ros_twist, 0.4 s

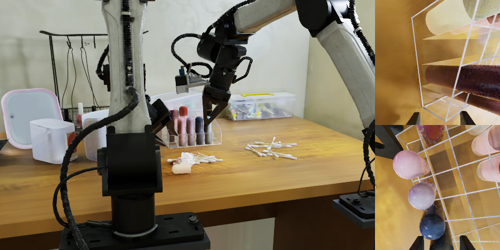R 420 -1 72, 9 30 -95, 96 -27 0, 32. L 397 110 33, 39 -61 -69, -6 -76 64, 36. Camera -484 261 292, 94 -22 -25, -22 -97 0

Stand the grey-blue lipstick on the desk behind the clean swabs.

right_twist: {linear: {x: 0.001, y: 0.002, z: 0.001}, angular: {x: 0.00, y: 0.00, z: 0.01}}
right_gripper: {position: 0.023}
left_twist: {linear: {x: 0.002, y: 0.000, z: 0.002}, angular: {x: 0.00, y: 0.00, z: 0.00}}
left_gripper: {position: 0.028}
